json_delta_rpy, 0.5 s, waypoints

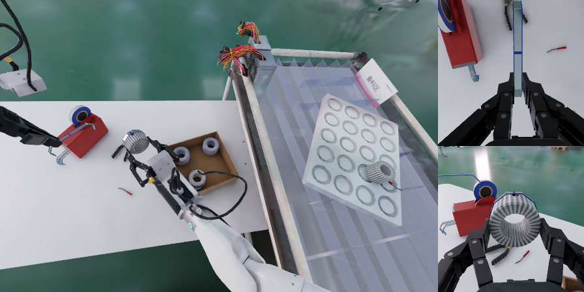R 426 126 194, 79 60 -16, 60 -80 0, 62. L 421 325 227, 12 -22 -97, -68 -73 8, 10. Camera 147 -4 717, 46 -18 -87, -9 -98 15

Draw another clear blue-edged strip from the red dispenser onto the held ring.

{"right": {"rotation": {"roll": 0.1, "pitch": -0.1, "yaw": 0.0}, "grip": 0.45}, "left": {"position": {"x": 18.0, "y": -51.7, "z": 9.6}, "rotation": {"roll": -0.8, "pitch": 1.5, "yaw": -3.8}, "grip": 0.04}}
